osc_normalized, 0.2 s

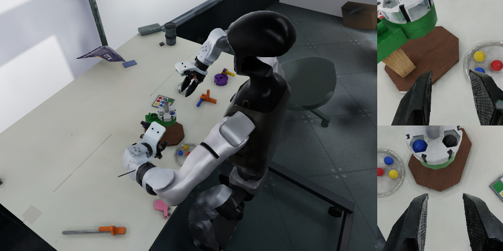R 269 -68 188, 27 51 -82, 87 -50 -2, 27. L 242 119 127, 10 -83 -55, -99 -1 -16, 31. Camera -109 506 825, 34 -54 -77, -84 -53 0

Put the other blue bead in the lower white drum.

[-0.005, -0.091, -0.002, -0.025, -0.006, 0.004, 0.36, -0.031, -0.027, -0.039, 0.148, 0.007, -0.101, 0.27]
